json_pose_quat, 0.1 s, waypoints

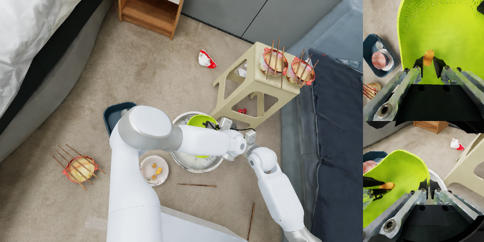R 627 23 227, 56 53 -64, 69 -73 0, 9. L 541 102 207, 32 19 -93, 7 -98 -18, 26. Camera 194 302 1025, 43 -11 -90, 29 -92 26
{"right": {"position": [0.627, 0.023, 0.227], "rotation": [0.158, -0.842, -0.335, -0.394], "gripper": 0.009}, "left": {"position": [0.541, 0.102, 0.207], "rotation": [0.096, -0.981, -0.020, -0.166], "gripper": 0.026}}

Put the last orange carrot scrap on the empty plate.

{"right": {"position": [0.627, 0.024, 0.226], "rotation": [0.157, -0.842, -0.332, -0.395], "gripper": 0.000}, "left": {"position": [0.489, 0.112, 0.270], "rotation": [0.073, -0.981, 0.049, -0.176], "gripper": 0.015}}
